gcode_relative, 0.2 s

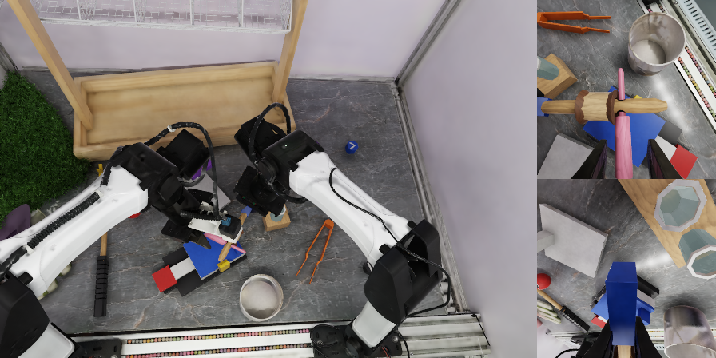R 283 -64 135, -2 26 -96, -47 -85 -22, 17. L 215 19 153, -27 -47 -84, -88 48 1, 33. Camera 5 -6 865, 42 -13 -90, -6 -99 11

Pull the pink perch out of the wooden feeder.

T1 G91 G1 X0.0 Y0.0 Z0.0 A0.0 B0.0 C0.0 S0.0
T2 G91 G1 X-0.4 Y-0.2 Z-1.2 A0.0 B0.0 C0.0 S33.4
